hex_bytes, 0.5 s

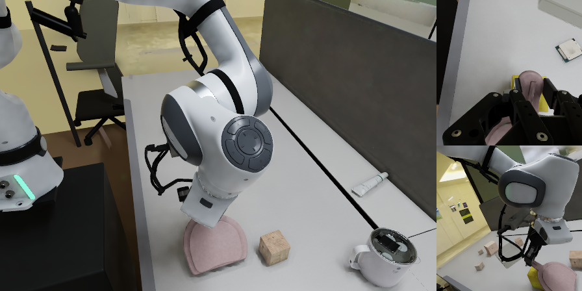R -28 486 460, -20 81 55, 94 2 33, 33. Camera 607, 1 60 80, 100 -1 0

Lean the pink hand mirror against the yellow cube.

8017FE8097FB7FB805FFF
